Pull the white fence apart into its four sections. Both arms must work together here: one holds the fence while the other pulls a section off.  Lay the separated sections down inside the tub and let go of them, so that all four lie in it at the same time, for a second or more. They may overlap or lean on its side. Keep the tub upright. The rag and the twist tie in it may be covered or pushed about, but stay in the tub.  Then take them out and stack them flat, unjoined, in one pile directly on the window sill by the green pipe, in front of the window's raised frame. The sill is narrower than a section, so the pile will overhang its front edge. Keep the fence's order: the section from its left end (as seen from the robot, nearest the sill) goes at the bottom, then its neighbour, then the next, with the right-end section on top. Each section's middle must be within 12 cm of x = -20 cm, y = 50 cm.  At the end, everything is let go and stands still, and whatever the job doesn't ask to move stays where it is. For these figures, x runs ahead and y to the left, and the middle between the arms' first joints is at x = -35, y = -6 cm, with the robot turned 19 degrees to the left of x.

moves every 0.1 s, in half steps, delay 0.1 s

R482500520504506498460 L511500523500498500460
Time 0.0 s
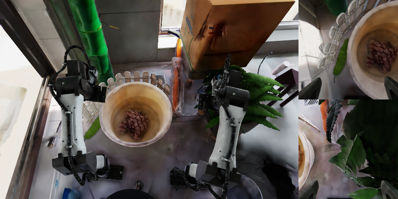C557 R572666356505589545599500489094 L441666366503589546600502490094

R465500542506514497460 L524500548502498500460
R449502562510522497475 L532500571502496500475
R452504574511530495495 L536492586508494501495
R460502577513538494500 L532486585510490501500
R465500578517542492500 L532486585512488501500
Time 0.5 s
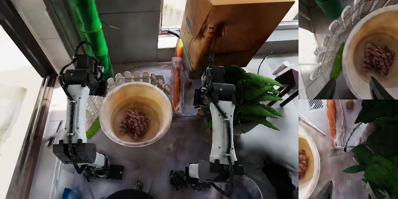C557 R562668363507588546599499486051 L447669376504590543599501489050

R465496580521544492500 L532488585510486501500
R463488583525544491500 L532490589510488501500
R481478563523536493500 L521488564510490501500
R481480563525538493500 L521492564510490501500
R477484563525540493500 L526494568510488501500
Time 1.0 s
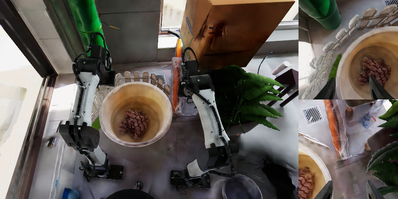C557 R552672376519586548595496470051 L454671390503589545600501493050

R462490573525540493500 L534496583510490501500
R460500575525542493500 L536508588510488501500
R466502570525546491500 L534512587508488501500
R471500564527546491500 L534510585510488501500
R473502559527544491500 L536512585512488501500
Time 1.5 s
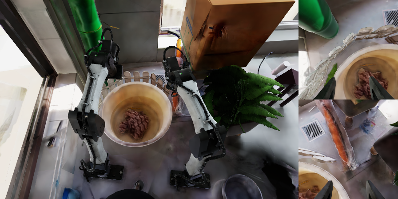C557 R542675388532581550588495452051 L460674404501589546600501496050

R478506553527544489500 L536520583510488501500
R481506548525542489500 L533522577510488501500
R485508542523540489500 L528526571510488501500
R491510529519536490500 L523526560510488501500
R498510518515532488500 L520520552510490501500
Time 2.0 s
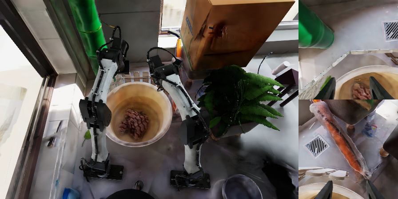C557 R534680399544574551576500435051 L466682418499588548600501501050

R501506510511526489500 L517510546510490501500
R501506508507520489500 L515506541510492501500
R503506506505514489500 L512506533510494501500
R502508504503510490500 L511508527508496501500
R502508502501506490500 L511510525506496501500
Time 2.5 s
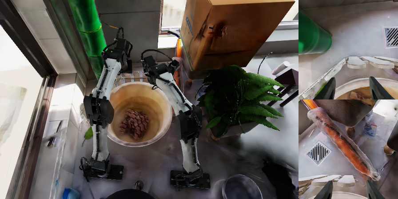C557 R532684403550571550568503427051 L469685424497587550600500504050

R500508504501506490500 L511518523
R501510506501504490500 L510522521
R499510506501504490500 L510520521
R500506504501504490500 L510512519
R500502504503504490500 L510508515
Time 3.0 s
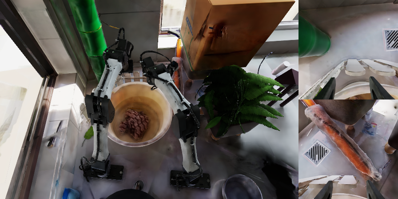C557 R531686404551571548567502426051 L470688426497587550600500505050

R502498504503504490500 L508506513
R502494504503504492500 L507506511
R504494504503504492500 L505506511
R504494502503504492500 L505506511
R504494500503504492500 L505506509
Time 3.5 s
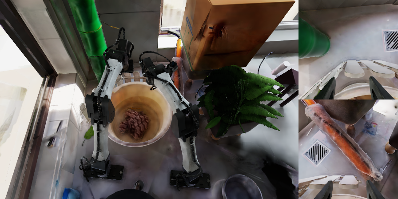C557 R531687404552571548567501426051 L470688426498586551600500505050

R504494500503504492500 L505506509
R504494502503504492500 L505504509
R504494502503504490500 L505504509
R504494502503504490500 L505504509
R506494499503504490500 L505504509
R504494500503504492500 L505504509
R504494500501502492500 L505504509
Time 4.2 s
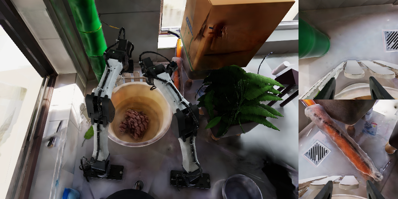C557 R531687404552570548567502426051 L470688427498586551600500505050

R504494500501502492500 L505504509
R504496500501502492500 L505504509
R504496500501502492500 L505504509
R504494500501502492500 L505504509
R504494500501502492500 L505502507
R504494500501502492500 L503496508
R504494500501502492500 L501492506
R504494500501502492500 L501492506
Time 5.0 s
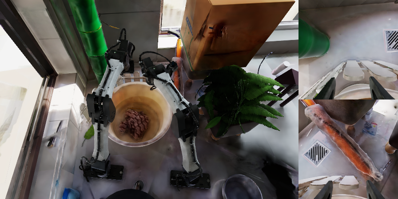C557 R531687404552570548567502425051 L470690427496587550600501505050

R504496500501502492500 L501492506
R504498500501502494500 L501492506
R504500498 L501492506
R506500497 L501492506
R504502498 L501492506
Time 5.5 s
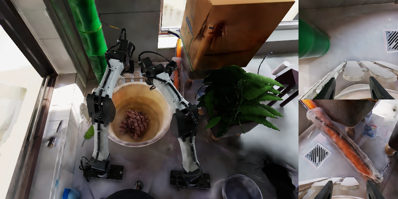C557 R531686405554568549567501425051 L470690427496586550600501505050

R504502498 L501494506
R502524496 L505506509
R499548494 L507520511
R499564494 L507538509
R498558498 L504558504
R496538504508502503495 L502562500498500500495
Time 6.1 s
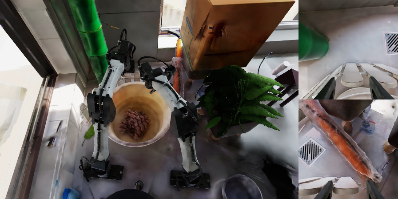C557 R531695403556569545566495425051 L471693429496586551600501506050

R499532506511502505495 L500544502504500500495
R498516504511502505500 L500514504510500499500
R500504502510502503500 L500492504510500499500
R498496498507500505500 L499486494506500499500
R499494494 L499480490
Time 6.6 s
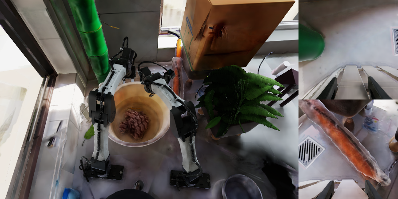C557 R531702405557567547566497425046 L471704430496587550600502506046

R499494492 L499480490
R499494492 L499480488
R499494490500498504479 L499480488504500500479
R499494492500500504479 L499480488504500500479
R499494490500498504488 L501478488504502498488
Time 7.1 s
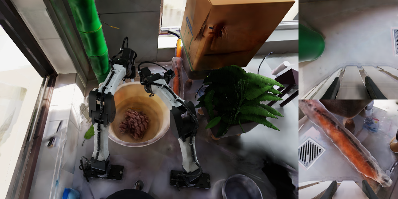C557 R531702405557567548565498424038 L471704430495586550600502506038

R499494490500498504488 L501480488504502498488
R499494490500498504488 L501478488504500498488
R508490481 L497478488
R517488472 L493478489
R528484461 L491478489
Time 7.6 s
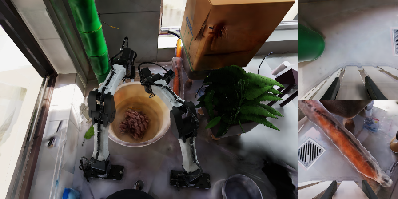C557 R532702405557566549565500424038 L471704430496586550600502506038

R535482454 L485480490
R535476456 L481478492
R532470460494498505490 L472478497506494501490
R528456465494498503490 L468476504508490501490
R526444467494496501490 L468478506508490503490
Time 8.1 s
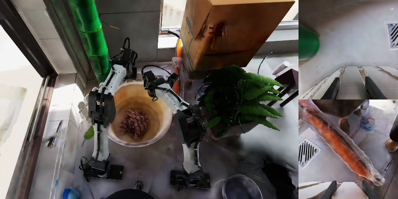C557 R536702399556567549565501424038 L474704428500587548600500501038

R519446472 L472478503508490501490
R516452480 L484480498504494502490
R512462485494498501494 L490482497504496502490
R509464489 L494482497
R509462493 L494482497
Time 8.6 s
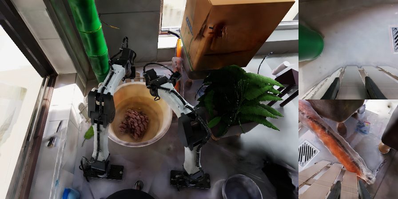C557 R537695397556566549566501425026 L471703429497587550600501504038

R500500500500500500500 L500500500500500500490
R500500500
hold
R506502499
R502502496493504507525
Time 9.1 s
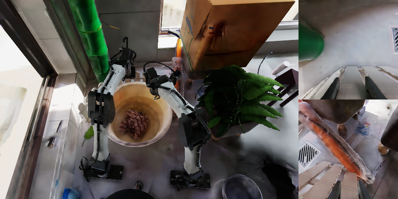C557 R537693397556566550566501425026 L471703429497587550600501504038

R499502494487508514525
R493502493481514524513
R488508485471518531500
R493520477464520534500
R500530468460522535500
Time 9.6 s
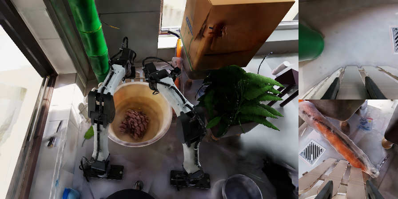C557 R534690399550574545562506422050 L471703429497587550600501504038

R502534462460520535500
R498534462459518533500
R496530464463516530500
R496528466467516528500
R500524468472512519500
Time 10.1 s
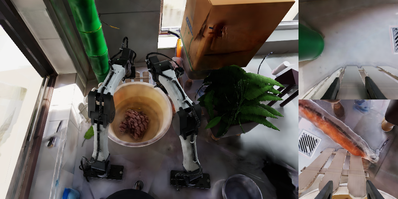C557 R532692397539588529553504416050 L471703429497587550600501504038

R503520472477508513500
R503516477483506508500
R506514481487506506500
R506514485489504505500
R507514487489504505500
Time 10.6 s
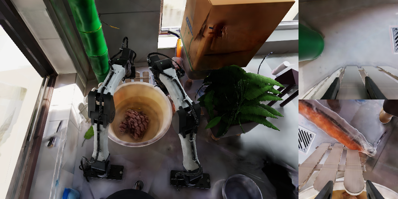C557 R532693395535591523551502414050 L471703429497587550600501504038

R507514487488504503500
R509512487488504503500
R509512487488504503500
R507512489490504503500
R507512489490504503500
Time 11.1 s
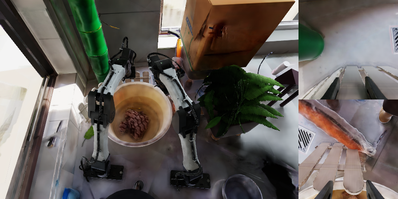C557 R531694394535591522551501414050 L471703429497587550600501504038

R507512489490504503500
R507512489490504503500
R507512489490504503500
R507512489490504503500
R507512491490504503500
R505508493492504503500
R504504496
R501500494
R501500494
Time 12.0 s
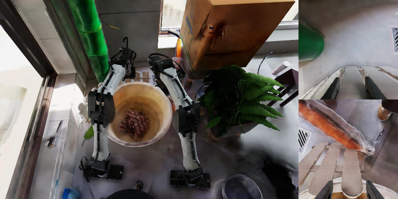C557 R532695394534592519549499413050 L471703429497587550600501504038

R503500494
R503500494
R503500494
R503500494
R503500494
R505504491
R507508489
R509514487
R507508489
R502498498506498503500
R500500500500500500500
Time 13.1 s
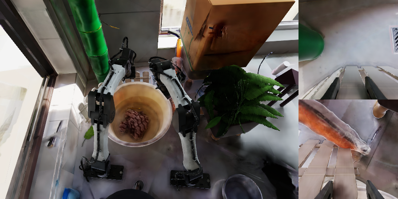C557 R534700392536593512548493413050 L471703429497587550600501504038

R500500500
hold
hold
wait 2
R498502500500500500509
R500502500500500500509
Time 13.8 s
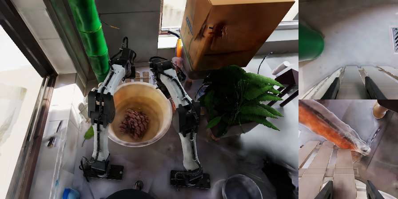C557 R534700391536593512548493413052 L471703429497587550600501504038

R498502502500500500505
hold
hold
hold
R496504502
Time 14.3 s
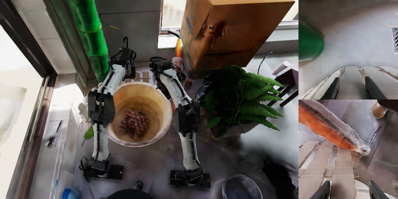C557 R534700391536593512548492413058 L471703429497587550600501504038

R494510503
R494514503
R494514503
R493520505
R491524507
R489526507
R489526507
R489526509
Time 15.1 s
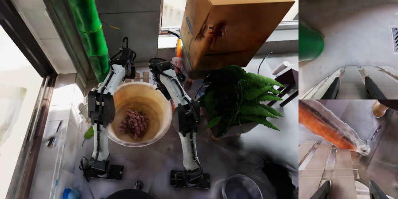C557 R534702391536593510548491413058 L471703429497587550600501504038

R489520509
R489516509
R489514507
R491512505
R491512505
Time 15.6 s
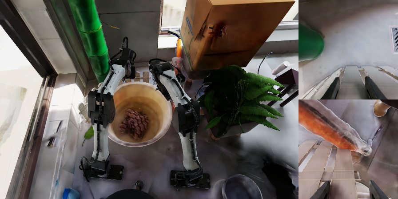C557 R534703392536593511548491412058 L471703429497587550600501504038

R491512505
R491512505
R491512505
R491512505
R500500500500500500500
R500500500
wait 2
R498500500500500500467
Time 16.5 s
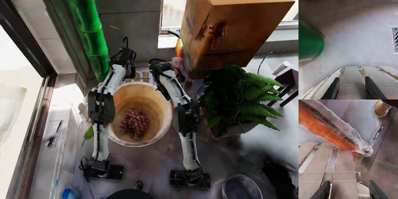C557 R534704392537592511547492412058 L471703429497587550600501504038

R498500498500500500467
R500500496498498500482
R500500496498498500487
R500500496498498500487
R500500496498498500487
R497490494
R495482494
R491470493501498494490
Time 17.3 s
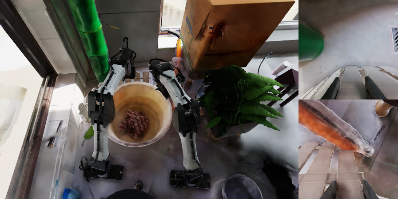C557 R534704393536593512547493412039 L471703429497587550600501504038

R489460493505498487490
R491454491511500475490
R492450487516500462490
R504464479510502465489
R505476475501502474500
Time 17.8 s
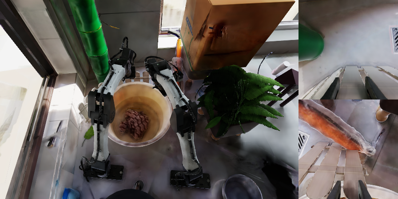C557 R531698394542589520547497412026 L471703429497587550600501504038

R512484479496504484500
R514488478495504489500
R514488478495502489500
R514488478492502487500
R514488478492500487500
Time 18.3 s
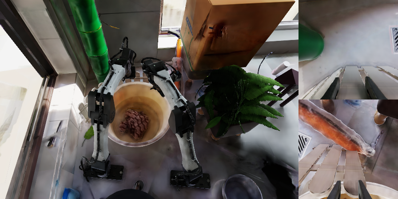C557 R530697394545586521547497412026 L471703429497587550600501504038

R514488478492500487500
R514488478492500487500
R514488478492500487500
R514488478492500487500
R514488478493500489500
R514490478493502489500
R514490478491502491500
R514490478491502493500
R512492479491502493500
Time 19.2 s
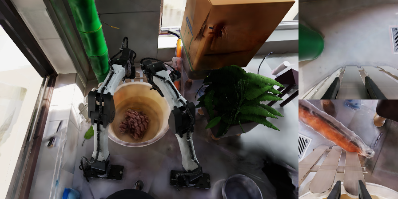C557 R531696394548585522547497412026 L471703429497587550600501504038

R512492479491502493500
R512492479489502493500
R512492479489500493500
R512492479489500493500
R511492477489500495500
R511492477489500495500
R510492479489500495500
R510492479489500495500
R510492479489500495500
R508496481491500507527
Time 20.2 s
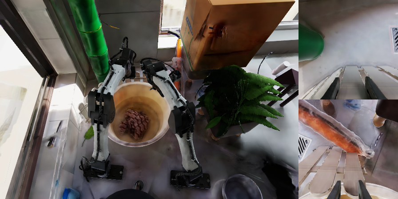C557 R531696394548585523546497411026 L471703429497587550600501504038

R506502485490502519527
R506506485491502527515
R503504488494504535500
R500496496500504536500
R491488511508502535500
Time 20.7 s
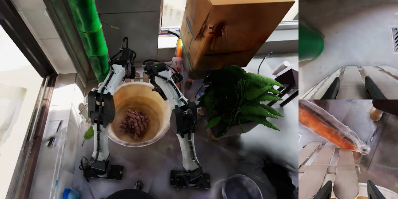C557 R532700390543589514545493411053 L471703429497587550600501504038

R484488520511500529500
R481490526515498524500
R481490530514498521500
R484488532516498518500
R484486534518498518500
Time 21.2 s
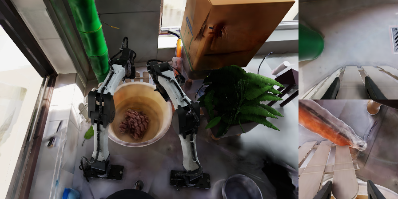C557 R533700388538592510544492410053 L471703429497587550600501504038

R484486534518498518500
R484486534518498518500
R484486534518500518500
R484486534518500518500
R484484534518500518500
R484484534518500518500
R486484534518500518500
R486484534518500518500
R486484534518500518500
R486484534518500518500
R486484534518500518500
R486484536520498516500
R486486536519498512500
R484492534517498510500
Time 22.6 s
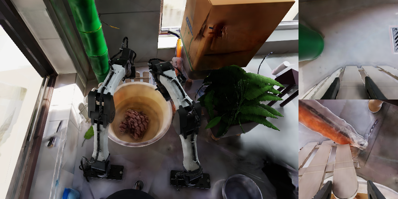C557 R533699388534593511544495410053 L471703429497587550600501504038

R485498532515500506500
R485500532515500506500
R487500532515500506500
R487500532515500506500
R487500532515500506500
R487500532515500504500
R487500532515500504500
R489500527513500505500
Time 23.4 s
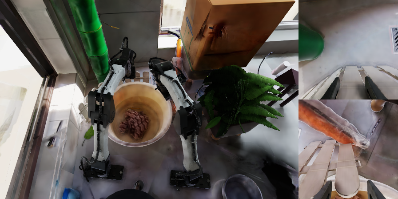C557 R532698389532594513544497410053 L471703429497587550600501504038

R491500525511500505500
R491500523511500505500
R491500523510500503500
R491506525510500503500
R491512527508500503500
R491514527508500503500
R493520527506500501500
R493524527
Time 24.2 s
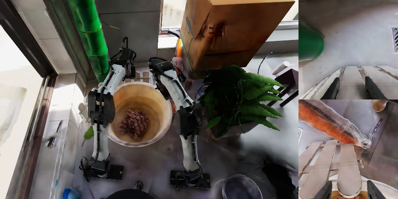C557 R532698389532594514544498410053 L471703429497587550600501504038

R493528527504500500500
R493532527
R493530527
R493530527
R495530525
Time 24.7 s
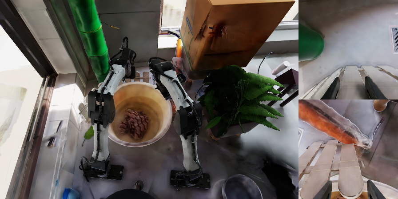C557 R531698390531594514544499410053 L471703429497587550600501504038

R495530525
R495528525
R493526525
R495526525
R495526525
R495526525
R495526525
R495526525
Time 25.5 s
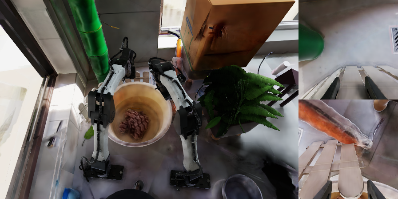C557 R531699390531594514544499410053 L471703429497587550600501504038

R495526523
R496526519
R496526519
R496526519
R496526519
R496526517
R496526517
R498522514
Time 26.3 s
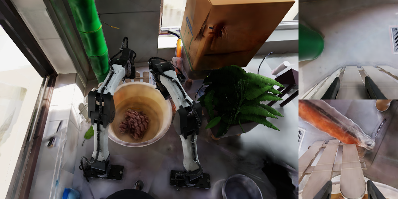C557 R531699391531594516544500410053 L471703429497587550600501504038

R497518512
R499516512
R499516510
R499512508
R501510508
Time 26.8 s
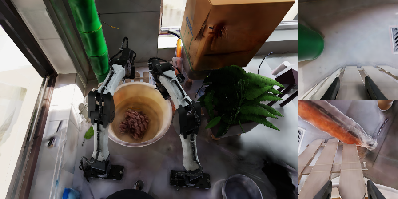C557 R531701392531594516544500410053 L471703429497587550600501504038

R501510506
R501510506
R496512502496498498492
R492514501496498496492
R490516499496498496500
R490510499
R492510499
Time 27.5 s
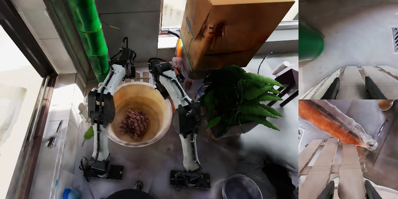C557 R531702392531594515544500410045 L471703429497587550600501504038

R494510499496498498480
R494510499496498498480
R494510497496498498488
R492510497496498498488
R492510497496498498488
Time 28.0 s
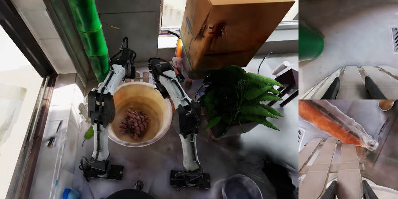C557 R531702393531594516544500410038 L471703429497587550600501504038

R492510497
R492510497
R492510497
R494510497
R496510496
R496510496
R496510496
R496510496
R496510496
R496510496
R494496497498500496490
R491484495
R491472491501500490490
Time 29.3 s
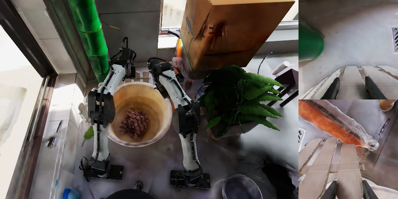C557 R530702393532593516544500410038 L471703429497587550600501504038

R492458483503500488490
R494450481510500479490
R494442479517500472490
R500452478513502476490
R507460477508502483490
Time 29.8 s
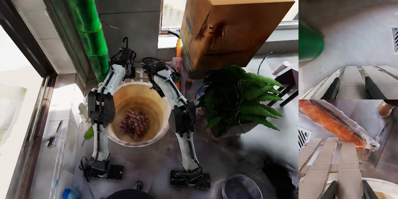C557 R527699394540589520546500411038 L471703429497587550600501504038

R512466479503504490490
R514468478501504494490
R514468478499502494490
R514468478499502494490
R514468478499502494490
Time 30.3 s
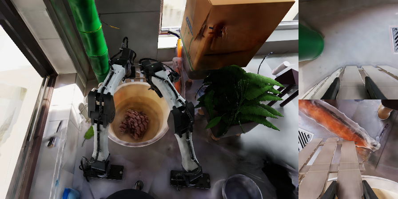C557 R527698394543588522546500411038 L471703429497587550600501504038

R514470478499502494490
R516470480499502494490
R516470480499502494490
R514470480499502494490
R516470480499502494490
R516470480499502494490
R516470480499502494490
R516470480499502494490
R516470480499502494490
R516470480499502494490
R516470480499502494490
R516472480499502494490
R516476480499504492490
R516478478497502492490
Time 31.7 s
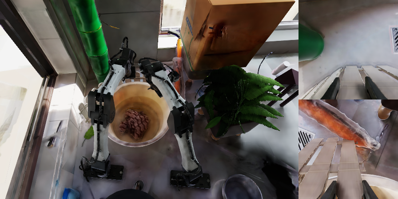C557 R526697394543588523546501411038 L471703429497587550600501504038

R518478478497502492490
R518480478495502493490
R518480480495502494490
R518480478495502494490
R517474492507502493490 L500500500500500500514
R517468504517504494490 L500498500500500500513
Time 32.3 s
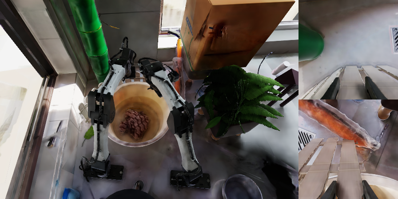C557 R526696394543587524546502411038 L471703429497587550600501504039

R508446519531508492490 L500498500500500500510
R502424536547512491490
R492392519557510489490 L500470500
R487372495561508491490 L500442500
R482378466552502494490 L496420498500498500500
